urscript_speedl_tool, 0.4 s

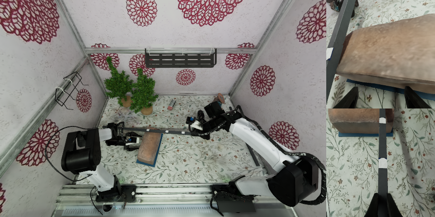R 172 619 324, -53 84 11, 23 1 97, 14. L -156 740 325, 85 51 15, -2 32 -95, 71. Camera 795, 0 77 63, 100 0 0

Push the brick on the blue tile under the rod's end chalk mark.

speedl(in_tool([-0.001, 0.001, 0.001, 0.00, 0.00, 0.00]), a=5) # right
rq_move(255) # right
speedl(in_tool([0.010, 0.003, 0.014, -0.05, 0.02, 0.03]), a=5) # left
rq_move(65) # left
